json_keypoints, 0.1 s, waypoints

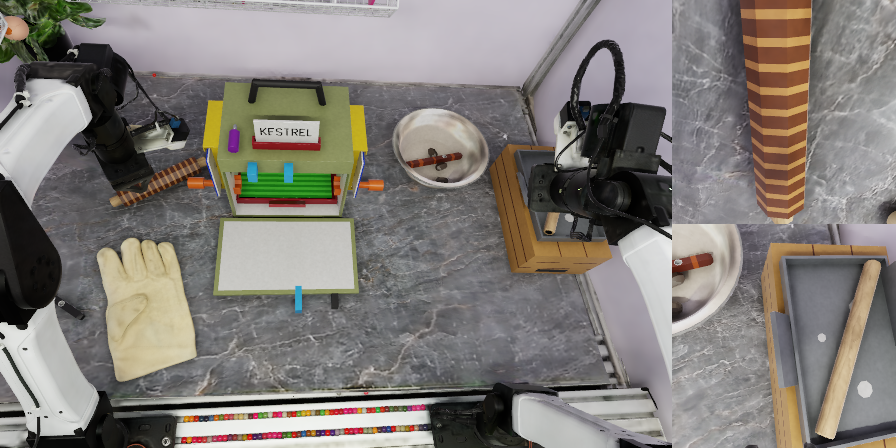R 330 -376 228, 56 -27 -78, -15 -96 22, 18. L 434 311 93, 13 8 -99, -86 -49 -15, 58. Camera 12 22 734, 44 -10 -89, -5 -99 9
{"right": {"points": [263.0, -344.5, 321.9, 333.4, -358.0, 223.8, 327.6, -394.9, 232.2]}, "left": {"points": [418.1, 301.7, 211.4, 400.1, 292.1, 86.9, 467.3, 330.2, 98.7]}}

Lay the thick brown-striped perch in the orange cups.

{"right": {"points": [263.0, -344.3, 322.0, 333.6, -357.2, 223.9, 327.8, -394.1, 232.0]}, "left": {"points": [431.1, 304.5, 211.9, 404.8, 290.9, 89.3, 472.1, 329.5, 95.3]}}
